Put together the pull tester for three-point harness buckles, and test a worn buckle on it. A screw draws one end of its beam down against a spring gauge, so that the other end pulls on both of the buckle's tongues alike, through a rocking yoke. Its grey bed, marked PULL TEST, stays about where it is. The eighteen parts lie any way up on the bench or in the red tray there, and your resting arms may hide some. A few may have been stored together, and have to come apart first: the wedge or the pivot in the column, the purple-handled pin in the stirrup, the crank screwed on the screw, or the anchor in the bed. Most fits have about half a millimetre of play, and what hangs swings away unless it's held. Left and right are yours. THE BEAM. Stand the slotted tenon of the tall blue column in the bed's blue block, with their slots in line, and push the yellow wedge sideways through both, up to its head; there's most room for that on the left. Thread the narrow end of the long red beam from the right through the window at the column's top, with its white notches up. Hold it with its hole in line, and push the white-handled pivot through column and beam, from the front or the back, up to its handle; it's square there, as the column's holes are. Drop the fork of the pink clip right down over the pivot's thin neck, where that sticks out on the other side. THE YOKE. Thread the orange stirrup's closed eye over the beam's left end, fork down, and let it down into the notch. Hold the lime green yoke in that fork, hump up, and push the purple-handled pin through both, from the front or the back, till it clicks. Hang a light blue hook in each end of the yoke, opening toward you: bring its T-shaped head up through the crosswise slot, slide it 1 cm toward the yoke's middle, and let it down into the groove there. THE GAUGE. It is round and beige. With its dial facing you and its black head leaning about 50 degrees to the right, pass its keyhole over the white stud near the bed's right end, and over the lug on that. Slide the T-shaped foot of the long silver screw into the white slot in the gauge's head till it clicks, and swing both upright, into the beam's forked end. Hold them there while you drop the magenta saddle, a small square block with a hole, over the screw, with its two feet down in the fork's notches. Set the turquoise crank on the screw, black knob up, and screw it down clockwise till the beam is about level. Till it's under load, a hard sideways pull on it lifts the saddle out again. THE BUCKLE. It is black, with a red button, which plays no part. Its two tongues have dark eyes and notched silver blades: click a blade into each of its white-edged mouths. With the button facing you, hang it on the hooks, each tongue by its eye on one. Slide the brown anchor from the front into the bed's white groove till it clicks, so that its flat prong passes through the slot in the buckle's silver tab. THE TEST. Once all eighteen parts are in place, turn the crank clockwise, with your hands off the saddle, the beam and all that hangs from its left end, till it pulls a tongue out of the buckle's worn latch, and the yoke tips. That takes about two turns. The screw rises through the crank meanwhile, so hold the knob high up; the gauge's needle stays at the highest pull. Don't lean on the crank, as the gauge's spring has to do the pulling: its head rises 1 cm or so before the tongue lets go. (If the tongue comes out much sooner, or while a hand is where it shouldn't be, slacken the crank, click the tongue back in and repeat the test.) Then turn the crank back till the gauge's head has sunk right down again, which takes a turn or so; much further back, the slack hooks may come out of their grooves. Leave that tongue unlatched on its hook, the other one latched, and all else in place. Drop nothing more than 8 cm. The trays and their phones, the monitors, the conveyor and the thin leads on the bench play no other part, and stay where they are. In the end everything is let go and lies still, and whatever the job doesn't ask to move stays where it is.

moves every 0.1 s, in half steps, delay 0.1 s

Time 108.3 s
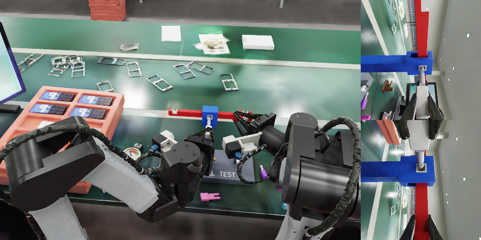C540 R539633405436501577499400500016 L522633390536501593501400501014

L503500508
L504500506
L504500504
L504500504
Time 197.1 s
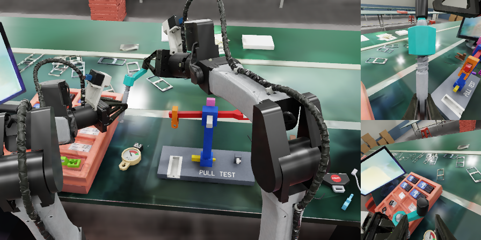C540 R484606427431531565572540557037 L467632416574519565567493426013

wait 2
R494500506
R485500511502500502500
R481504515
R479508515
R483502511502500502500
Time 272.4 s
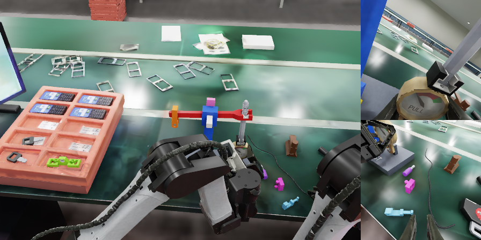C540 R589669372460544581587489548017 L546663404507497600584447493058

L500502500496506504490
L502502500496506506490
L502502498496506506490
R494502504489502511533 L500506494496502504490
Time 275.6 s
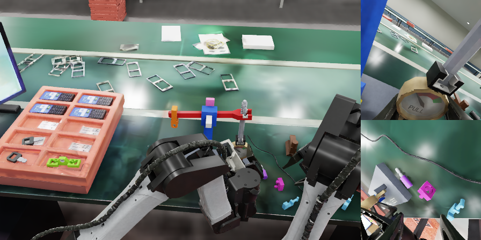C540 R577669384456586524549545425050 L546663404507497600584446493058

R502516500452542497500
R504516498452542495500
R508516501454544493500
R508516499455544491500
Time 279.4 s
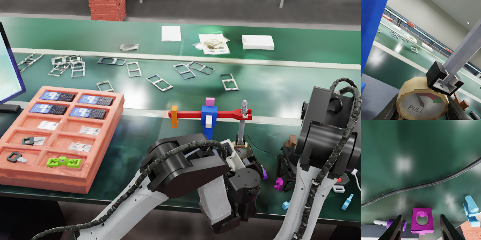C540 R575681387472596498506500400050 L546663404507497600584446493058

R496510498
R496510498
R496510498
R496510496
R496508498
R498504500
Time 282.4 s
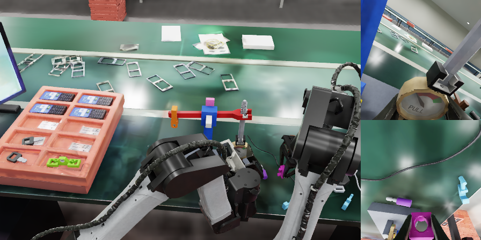C540 R575669390478597505515509402026 L546663404507497600584446493058

R505412542544466465490
R501414540545466463490
R501416538543466463490
R501414540543466461490
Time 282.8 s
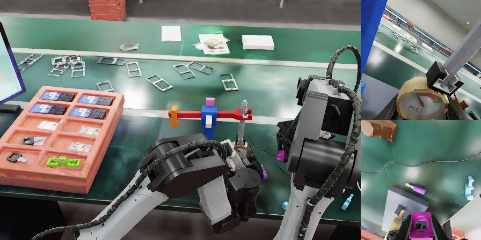C540 R573658394489597521533524408026 L546663404507497600584446493058

R501410542545466461490
R501408542547468459490
R499408540547470459490
R497404540547470457490
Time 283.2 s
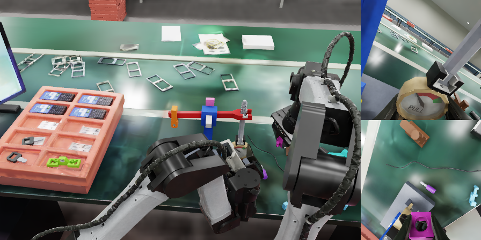C540 R570646398500592540553534422026 L546663404507497600584446493058

R495402542549470457490
R495398542549472455490
R493396542549472455490
R491394540551474455490
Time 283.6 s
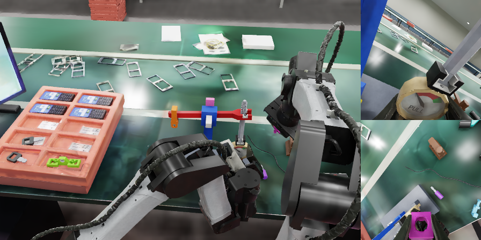C540 R566636401507583556569536438026 L546663404507497600584446493058

R489392537551476455490
R488392535553476454490
R486386535553478454490
R484386533555478454490
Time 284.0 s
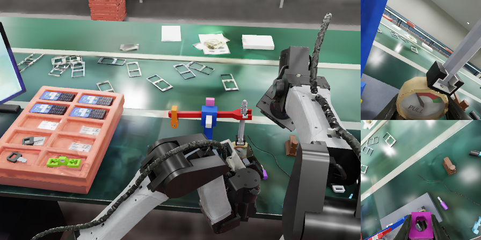C540 R562627403511570571583532455026 L546663404507497600584446493058

R482384531555480454490
R478386527555482454490
R474384524557482454490
R473386520557484452490
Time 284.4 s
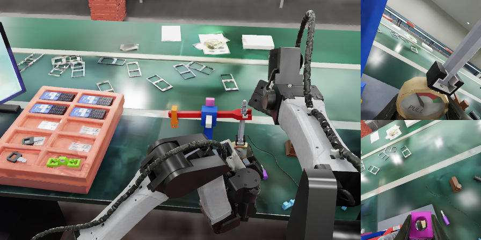C540 R556619405513554583593522471026 L546663404507497600584446493058

R471388514559484452490
R465400508555486456490
R460412503553486458490
R462430499542488469490
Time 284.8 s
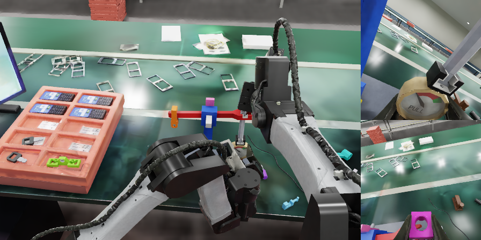C540 R548615405511538592599507485026 L546663404507497600584446493058

R470442498534490478490
R478446497529494488490
R490450499529498492490
R496454502528500496490
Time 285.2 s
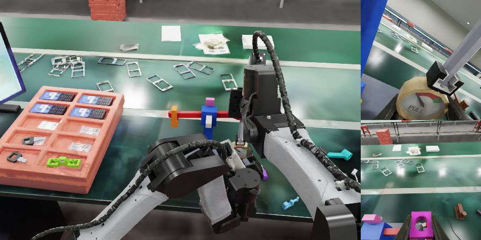C540 R544616404508534594600500491026 L546663404507497600584446493058

R504458504526502498490
R504456506526502500490
R504452504526504500490
R504454504524504500490
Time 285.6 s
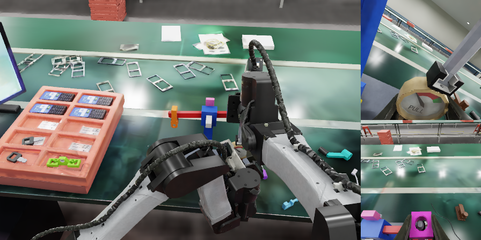C540 R544618404508532594600500491026 L546663404507497600584446493058

R504460502520504499490
R504464502518502499490
R504466500516502499490
R504466500516502499490
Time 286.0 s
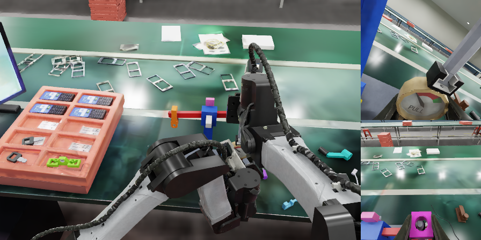C540 R544618404509530595600500491026 L546663404507497600584446493058

R504466500514502499490
R504466500514502499490
R504466500514502499490
R504466500514502499490
R502466500514502501490
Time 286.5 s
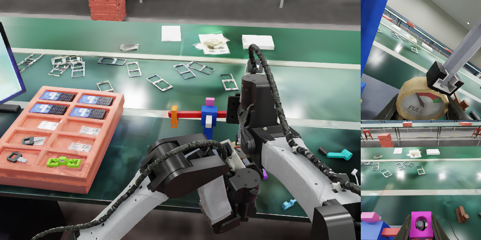C540 R544617404509529595600500491026 L546663404507497600584446493058

R502468502512502501490
R502474502510502501490
R500484502
R498490502
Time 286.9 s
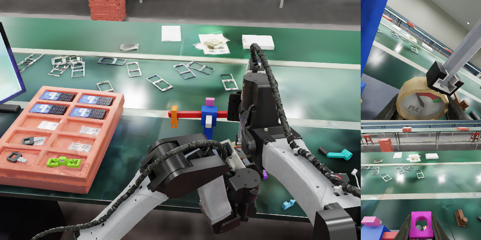C540 R545614404510525596599500490026 L546663404507497600584446493058

R498494500
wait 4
R500502500
R500502500500500496490
R500506500
R500508500500500494490
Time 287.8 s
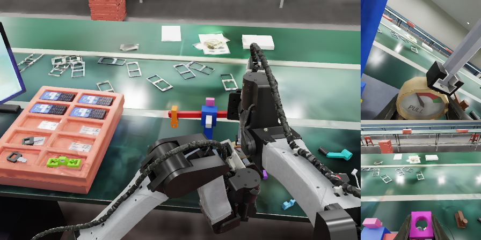C540 R544614404510524597599500490026 L546663404507497600584446493058

R498510500
R498516500498502494490
R496520500
R496524500
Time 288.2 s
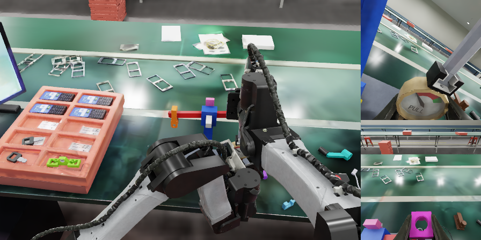C540 R544613404511522597599498490026 L546663404507497600584446493058

R498524500
R500522500
R502520502
R502520502
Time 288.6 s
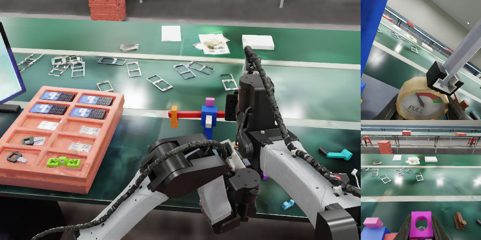C540 R544614404511522597599497489026 L546663404507497600584446493058

R500520502
R502522502
R500522502
R500516502
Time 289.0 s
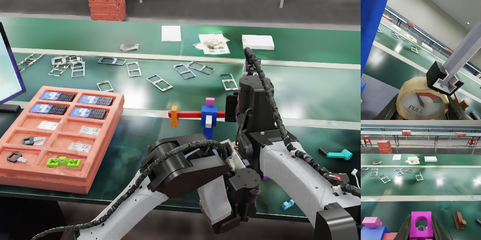C540 R544616404512523597599497489026 L546663404507497600584446493058

R500508500
R500502500
R500502500
hold
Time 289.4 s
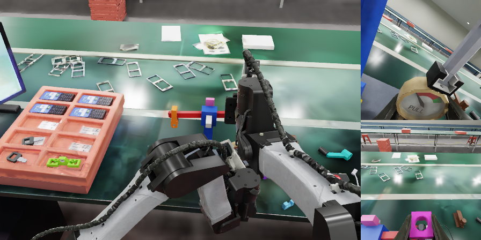C540 R544617404512524596599496489026 L546663404507497600584446493058

R500504500
R500504500
R500506500
R500508500
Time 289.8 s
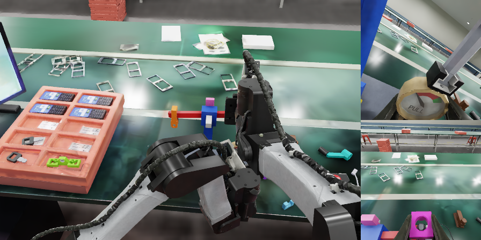C540 R544617404512523597599496489026 L546663404507497600584446493058

R500508500
R500508502
R500506502
R500506502
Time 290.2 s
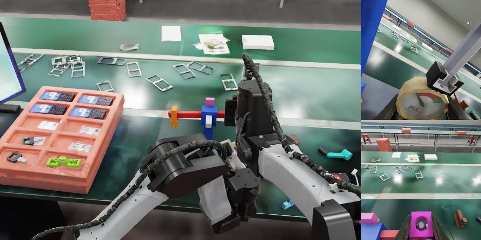C540 R544618404512524596599496489026 L546663404507497600584446493058

R500508500
R500510500
R500508500
hold
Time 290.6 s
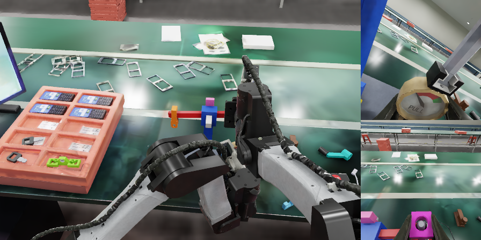C540 R544620404512524596599496489026 L546663404507497600584446493058

hold
hold
hold
hold
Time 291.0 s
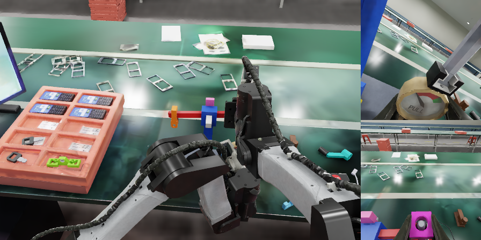C540 R544620404512523597599496489026 L546663404507497600584446493058

R502504500
R504506500 L500502500500500502490
R504508500
R504510502 L500502498502500504490
R506508502 L502502498
R506508502
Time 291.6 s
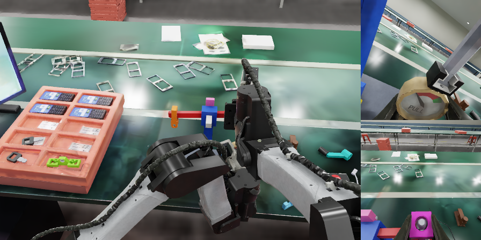C540 R544621404512524596599496489026 L546663404507497600584446492058

R504508500 L502500500500500504490
R504508500
R504510500
R504508502
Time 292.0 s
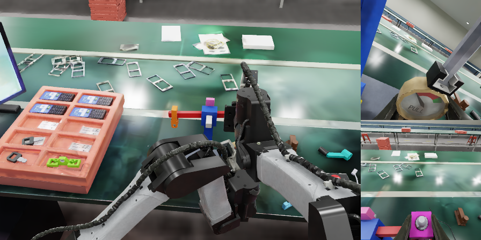C540 R544623404512524596599496489026 L546663404507497600584447492058

R506508502
R506508502
R506508502
R504508502
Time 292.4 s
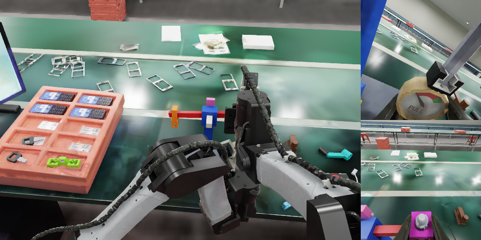C540 R544625404512524596599496488026 L546663404507497600585447492058

R506510500
R506510500
R506510500
R502506502
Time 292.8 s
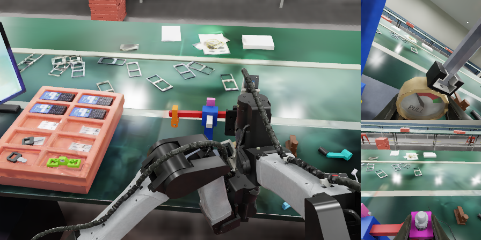C540 R545626404513523596599496488026 L546663404507497600585448492058

R500504502
hold
hold
R500504500
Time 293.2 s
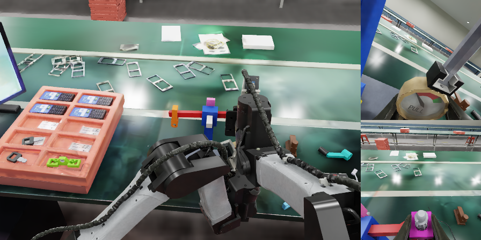C540 R545626404513523597599496488026 L546663404507497600585448492058

hold
hold
hold
hold
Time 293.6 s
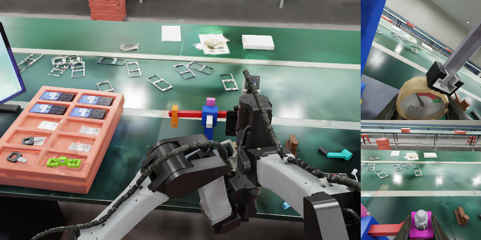C540 R545626404512523597599497489026 L546663404507497600585448492058

hold
hold
hold
R500500500
R498498500
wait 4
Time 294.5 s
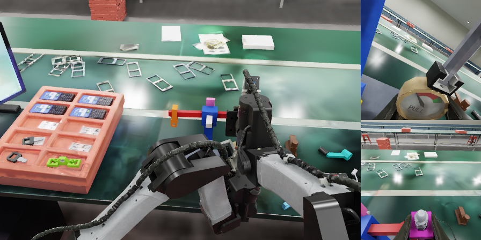C540 R545626404511524596599496489026 L546663404507497600585448493058

hold
R500496500
R502494502
R502494502
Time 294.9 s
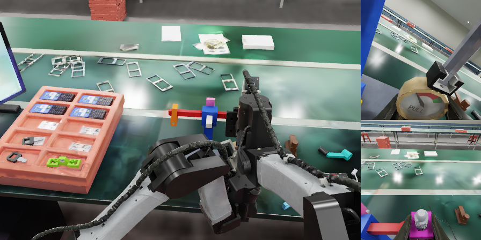C540 R545627404511524596599496489026 L546663404507497600585448493058

R500494502
R498494502
R498494502
R500494502
R500494502
R500496502
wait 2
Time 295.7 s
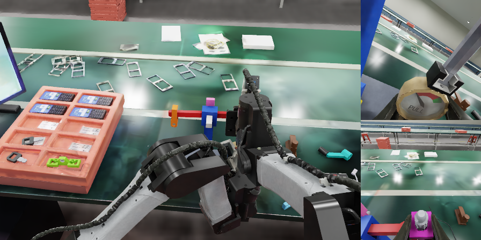C540 R545626404511524596599496489026 L546663404507497600585448493058

hold
R502500500 L500502498500500502490
R504500500 L502500498500500504490
R504500500
R504502500
hold
R502504500
R504504500
R504506500
R504506498
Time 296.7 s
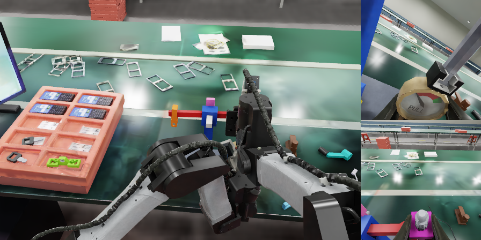C540 R545626405512524596599496489026 L546663404507497600585448493058

R502506498
R502504498
R502504498
R502506498
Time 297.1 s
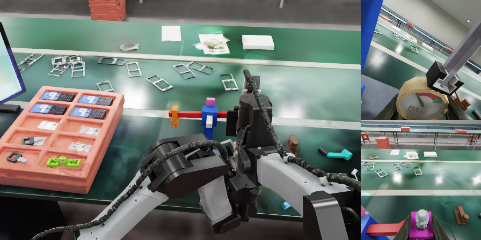C540 R545626405512524596599496489026 L546663404507497600586449493058

R502506498
R502506498
R500506498
R500506498
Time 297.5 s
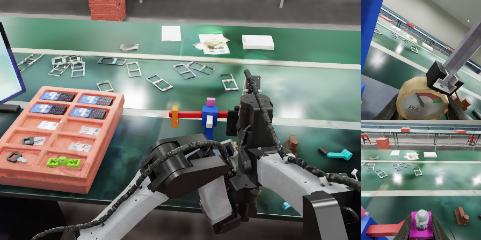C540 R546626405512523597599497489026 L546663404507497600586449493058

R500504498
R500504498
hold
hold
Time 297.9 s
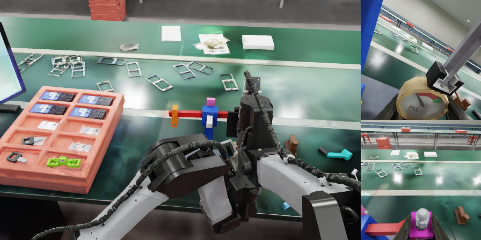C540 R546627404511524596599496489026 L546663404507497600586449493058

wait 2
R500500500500500500515
R500500500500500500515
R500500500500500500514
hold
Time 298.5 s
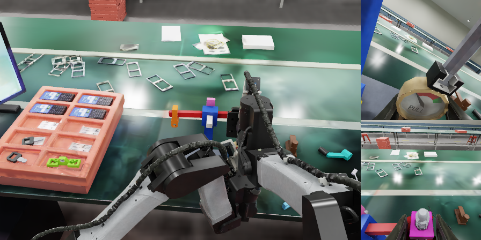C540 R546627404512524596599496489040 L546663404507497600586449493058

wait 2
R497498488
R494496478 L500500500
R494494478
R496496478 L502502498500500500521
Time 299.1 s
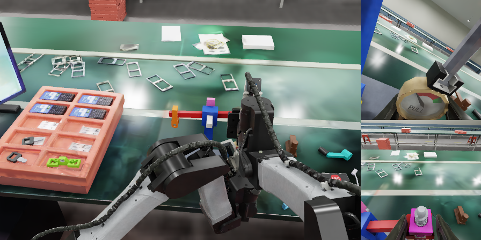C540 R546625402511521597599497489040 L546663404507497600586449493058

R494504478 L502502498500500500521
R494510476 L500500500500500500519
R494508476 L500500504
R498508478 L497500510
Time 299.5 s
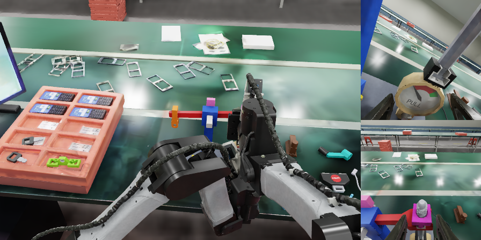C540 R545624399510521597599497490040 L547663402507497600586449493077

R498508478 L497502508
R498508478 L497502508
R497510484 L497504508
R499510490 L500504506
